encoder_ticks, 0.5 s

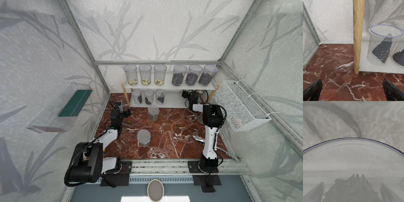R joints -2 135 86 42 1 0, 653 -326 123, 99 -4 -13, -5 -100 -1, 87. L joints -2 77 28 35 -4 -1, 402 300 170, 97 4 -26, 4 -100 0, 93. Camera -53 61 802, 64 0 -77, -1 -100 0
2025,3587,3025,2525,2057,2046,87,2023,2928,2364,2446,2005,2037,93

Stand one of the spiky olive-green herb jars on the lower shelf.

2026,3591,3029,2524,2050,2043,46,2023,2928,2364,2446,2005,2037,94
